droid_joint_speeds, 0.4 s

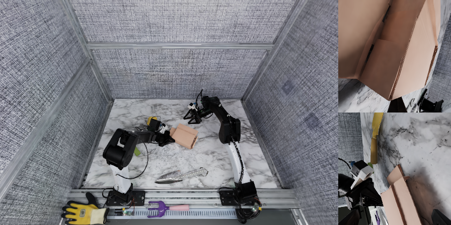R joints 11 157 146 -82 -61 -7, 468 -60 72, -19 86 -48, 16 -46 -88, 84. L joints -22 108 53 -2 45 -45, 323 43 40, 10 -80 -59, 10 -58 81, 0. Camera -124 72 881, 64 0 -77, 0 -100 0

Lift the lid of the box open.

[0.00, 0.12, 0.15, -0.08, 0.01, -0.07, 0.09, 0.00, 0.01, 0.01, 0.00, 0.00, 0.00, 1.00]
